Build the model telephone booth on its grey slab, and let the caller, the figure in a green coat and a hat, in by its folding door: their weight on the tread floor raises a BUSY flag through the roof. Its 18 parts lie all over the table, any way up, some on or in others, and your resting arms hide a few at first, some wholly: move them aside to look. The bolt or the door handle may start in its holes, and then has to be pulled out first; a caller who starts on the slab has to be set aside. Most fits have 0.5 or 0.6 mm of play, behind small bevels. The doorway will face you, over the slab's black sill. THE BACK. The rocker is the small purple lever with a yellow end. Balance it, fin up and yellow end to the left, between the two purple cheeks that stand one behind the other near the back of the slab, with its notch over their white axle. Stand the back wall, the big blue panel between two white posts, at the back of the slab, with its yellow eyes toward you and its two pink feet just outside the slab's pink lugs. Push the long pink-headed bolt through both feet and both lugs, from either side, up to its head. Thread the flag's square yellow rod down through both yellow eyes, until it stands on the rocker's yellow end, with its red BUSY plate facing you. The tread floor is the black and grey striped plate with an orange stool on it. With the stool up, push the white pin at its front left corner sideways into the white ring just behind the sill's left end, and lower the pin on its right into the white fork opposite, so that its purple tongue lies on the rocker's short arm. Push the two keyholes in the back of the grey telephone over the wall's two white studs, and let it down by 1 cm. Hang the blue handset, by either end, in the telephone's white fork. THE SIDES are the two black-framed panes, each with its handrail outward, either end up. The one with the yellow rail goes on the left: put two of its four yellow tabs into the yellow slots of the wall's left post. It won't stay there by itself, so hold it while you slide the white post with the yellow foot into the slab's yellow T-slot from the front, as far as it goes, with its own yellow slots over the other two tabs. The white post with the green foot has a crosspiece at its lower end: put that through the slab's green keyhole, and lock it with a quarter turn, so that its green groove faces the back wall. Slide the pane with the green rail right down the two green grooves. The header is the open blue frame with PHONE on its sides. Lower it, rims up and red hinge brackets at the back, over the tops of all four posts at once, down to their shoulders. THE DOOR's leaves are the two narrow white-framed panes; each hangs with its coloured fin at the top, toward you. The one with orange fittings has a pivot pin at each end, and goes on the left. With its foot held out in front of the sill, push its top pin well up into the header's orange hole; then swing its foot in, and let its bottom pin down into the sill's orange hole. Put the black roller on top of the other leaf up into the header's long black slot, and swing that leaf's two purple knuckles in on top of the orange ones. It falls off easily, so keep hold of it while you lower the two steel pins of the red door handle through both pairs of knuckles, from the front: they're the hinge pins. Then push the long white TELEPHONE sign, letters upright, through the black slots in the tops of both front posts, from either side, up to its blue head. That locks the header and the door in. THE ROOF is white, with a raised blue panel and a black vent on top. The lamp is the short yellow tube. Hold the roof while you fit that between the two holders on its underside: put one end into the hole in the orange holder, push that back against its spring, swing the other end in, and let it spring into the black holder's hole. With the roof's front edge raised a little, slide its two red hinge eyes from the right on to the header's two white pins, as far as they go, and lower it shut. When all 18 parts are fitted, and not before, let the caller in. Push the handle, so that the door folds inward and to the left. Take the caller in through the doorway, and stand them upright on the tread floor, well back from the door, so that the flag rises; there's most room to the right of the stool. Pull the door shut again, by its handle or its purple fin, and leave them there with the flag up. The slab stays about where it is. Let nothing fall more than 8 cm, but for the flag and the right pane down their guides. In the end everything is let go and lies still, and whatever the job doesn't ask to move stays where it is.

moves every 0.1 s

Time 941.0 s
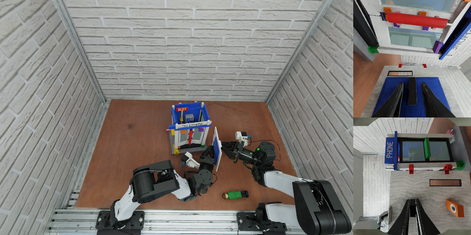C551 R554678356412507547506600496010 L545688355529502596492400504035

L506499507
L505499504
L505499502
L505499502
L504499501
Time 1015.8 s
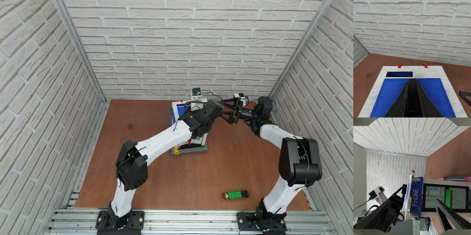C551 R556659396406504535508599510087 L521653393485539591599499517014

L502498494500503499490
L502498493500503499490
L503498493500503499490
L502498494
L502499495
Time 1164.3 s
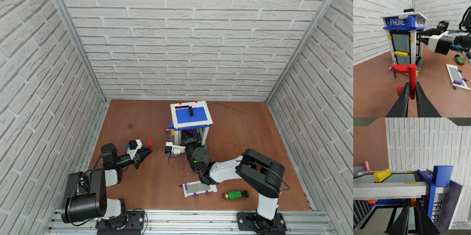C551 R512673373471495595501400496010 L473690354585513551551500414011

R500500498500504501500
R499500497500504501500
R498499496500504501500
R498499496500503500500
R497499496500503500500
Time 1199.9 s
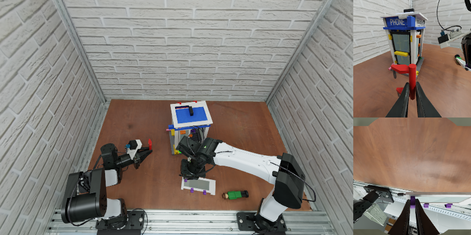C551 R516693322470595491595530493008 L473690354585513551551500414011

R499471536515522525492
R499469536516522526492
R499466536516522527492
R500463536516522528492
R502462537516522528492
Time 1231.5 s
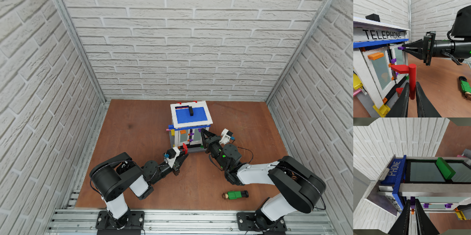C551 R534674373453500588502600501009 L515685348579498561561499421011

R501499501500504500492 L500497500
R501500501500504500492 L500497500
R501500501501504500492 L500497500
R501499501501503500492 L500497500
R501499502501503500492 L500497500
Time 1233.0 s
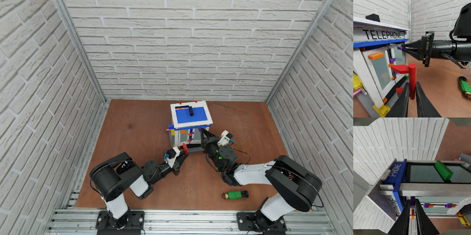C551 R534674373462500593502600501009 L515685348579498561561499421011

R499499501500503499492 L500497500
L500497500
L500497500
L500497500
L500497500
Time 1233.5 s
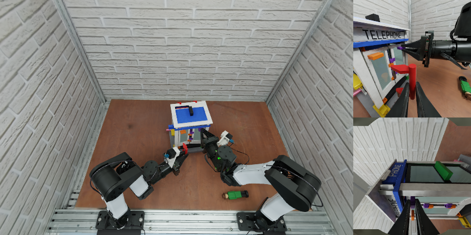C551 R533674373464500593502600501009 L515685348579498561561499421011

L500497500
L500497500
L500497500
L500497500
L500497500
L500497500
L500497500
L500497500
L500496500
L500496500
L500497500
L500497500
L500497500
L500497500
L500497500
L500497500
L500497500
L500497500
L500497500
L500497500
L500497500
L500497500
L500497500
L500497500
L499497500
L499497500
R500500500 L500497500
L500497499
R500500499 L500497499
R499501499 L499497500
L499497500
L500497500
L500497499
R499502499 L500497500
R499502499 L500497500
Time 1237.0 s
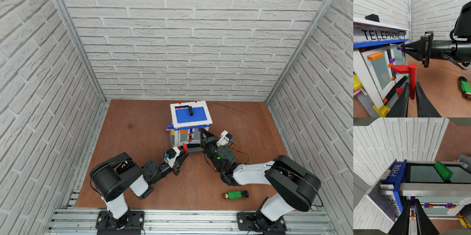C551 R533674373464500593503600501008 L515685348579498561561499421011

L500497500
L500497500
L500497500
L500497500
L500497500
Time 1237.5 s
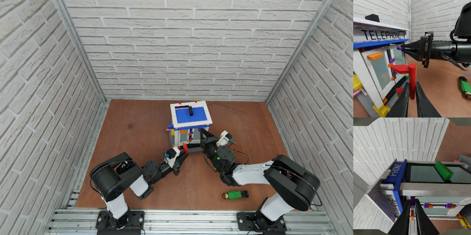C551 R533674373465500594503600502008 L515685348579498561561499421011

L500497500
L500497500
L500497500
L500497500
L500497500
L500497500
L500497500
L500497500
L500497500
L500497500
L500497500
L500497500
L500497500
L500497500
L500497500
L500497500
L500497500
L500497500
L500497500
L500497500
L500497500
L500497500
L500497500
L504497505
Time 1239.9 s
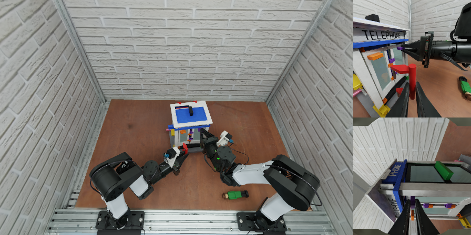C551 R533674373465499594502600501009 L516685348579498561561499421011

L509496511501498499490
L513497515
L514499517
L513504516498498502490
L513507516497497503490
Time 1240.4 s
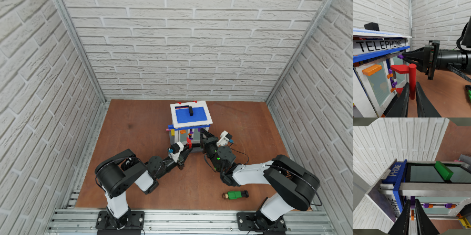C551 R533674373465499594502600501009 L521680354578491561562500421011

L513512516496497504490
L514519516494497506490
L510524512493498507490
L508524512492498508490
L507526511492498509490
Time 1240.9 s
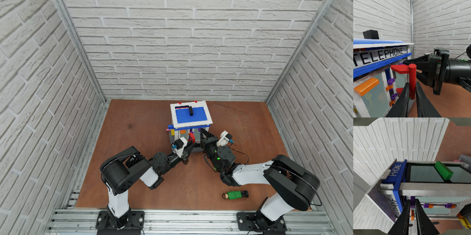C551 R533674373465499594502600501009 L525677358577487563563500422011

L507527510491498509490
L505531511490498510490
L503534511490499511490
L502535511489499511490
L503535510489500511490
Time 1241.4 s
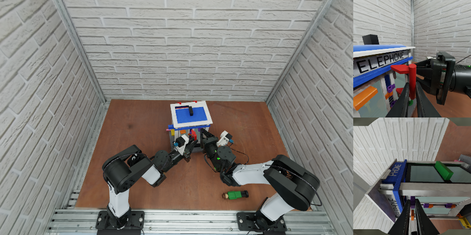C551 R533674373465499594502600501009 L526675361576484563564501423011

L502536512489499511490
L502536512489499511490
L502537508488500512490
L502536505489500512490
L502536504488501512490
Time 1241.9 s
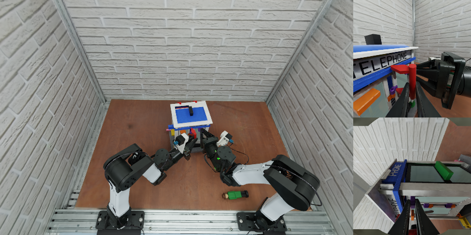C551 R533674373465499594502600501009 L526675363575483564565501424011

L502536504488501512490
L502536504488501512490
L503536504488500512490
L503536503488500511490
L503536503488500511490
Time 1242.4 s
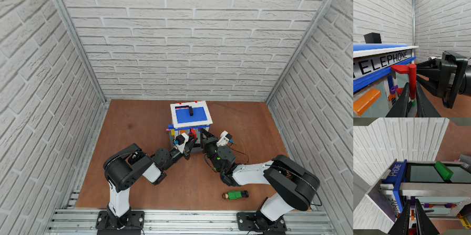C551 R533674373465499594502600501009 L526676364576485564564501424011

L503534502489500511490
L502532502490500510490
L501528502491500509490
L501523502492499507490
L500519502493499506490
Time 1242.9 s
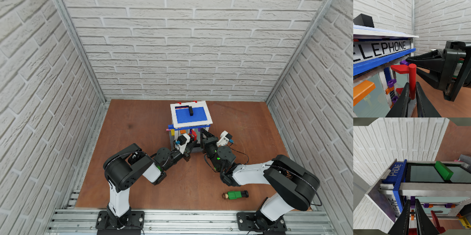C551 R533674373465499594502600501009 L527682364577493564564500423011

L500513501495499504490
L500507500497500502490
hold
hold
L500497500
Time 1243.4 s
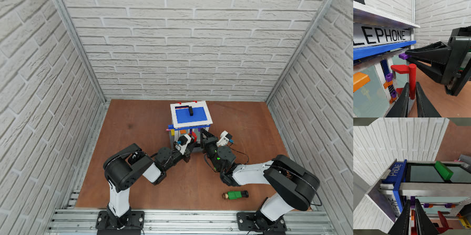C551 R533674373465499594502600501009 L527685364577499564564500423011

L500497500
L500497500
L500497500
L500497500
L500497500
L500497500
L500497500
R500500501500501500492 L500497501
L499497501
L499498502
R500500501500502500492 L499498503
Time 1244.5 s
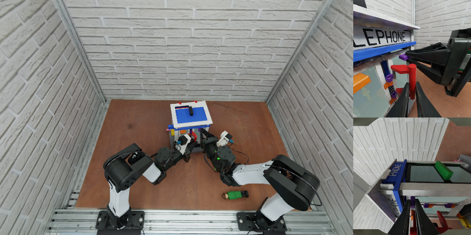C551 R533674373465500594502600501009 L527685364577498564564500423011

L499498503
L499498504
R500500502500503500492 L498499503
L498499503
L498499503
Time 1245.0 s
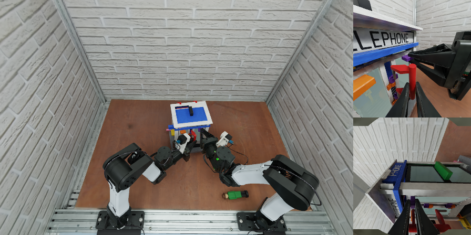C551 R533674373467500594502600501009 L526684365576497565565500424011

L499499503
L500499502
hold
hold
hold
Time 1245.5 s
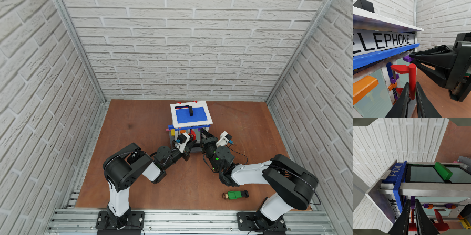C551 R533674373468500595502600501008 L526684366576497565565500424011

hold
hold
hold
hold
hold
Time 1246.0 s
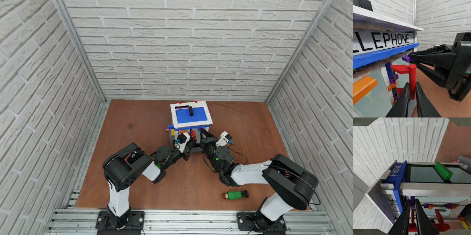C551 R533674373468500595502600501008 L526684366577498564564499423011

hold
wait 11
L500500501
L500500502501500499490
L500500502
L500501502
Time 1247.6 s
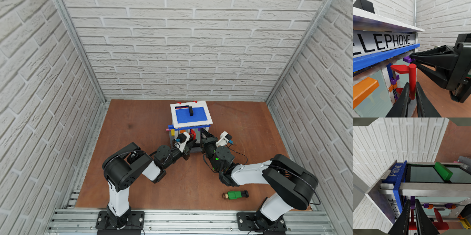C551 R533674373468500595502600501008 L526683366576497565565499424011

L500502502
L501503502
L501503502
L501503502
L501504503
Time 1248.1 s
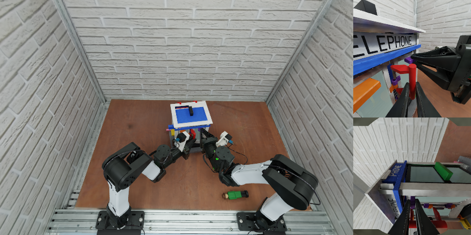C551 R533674373468500595502600501008 L525683367576497565565499424011

L502504503
L502504503
L502504503
L502504504
L502504504
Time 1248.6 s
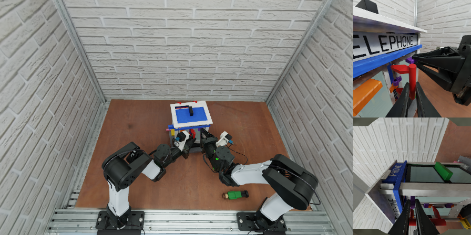C551 R533674373468499595502600501008 L525683368576497565565499424011

L502504504
L503504503
L503504502
L503504501
L503504501
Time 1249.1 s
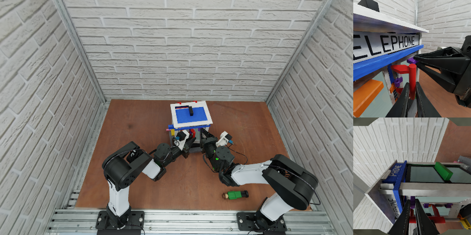C551 R533674373468499595502600501008 L525683369576497565565499424011

L502504501
L502504500
L500500500
hold
hold
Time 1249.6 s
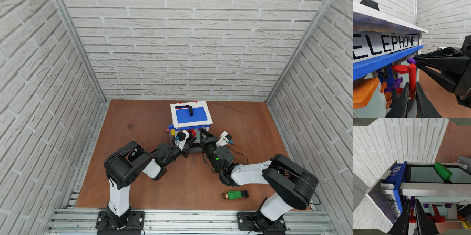C551 R533674373468499595502600501009 L525683369576496564564499423011

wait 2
L500500500499498500490
L499500499499496500490
L498500499499495501490
L497500500499493501490
L497500499499493501490
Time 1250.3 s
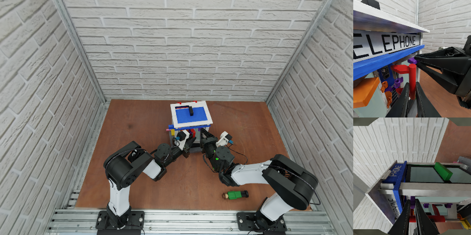C551 R533674373468499595502600501009 L525683369575496566566499425011

L496500498499492501490
L495500498499492501490
L494500497499492501490
L493500497499492501490
L493501497499492501490
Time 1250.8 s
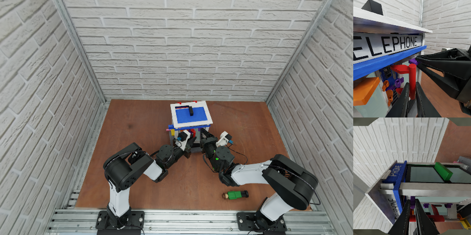C551 R533674373468499595502600501009 L525682369570497571571499430011

L493502497499492501490
L493504498499492501491
L492505499499492501490
L492505499499492501490
L492505500499492501490
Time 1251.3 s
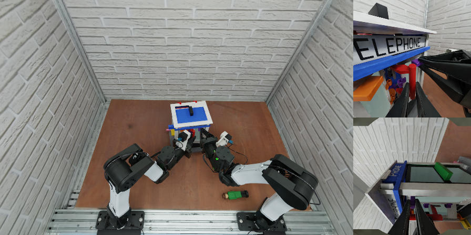C551 R533674373468499595503600501009 L525682370564497576576498435011

L493506500499492501490
L493506500499492501490
L494506500499492501490
L494507500499492501490
L494507501499492501490
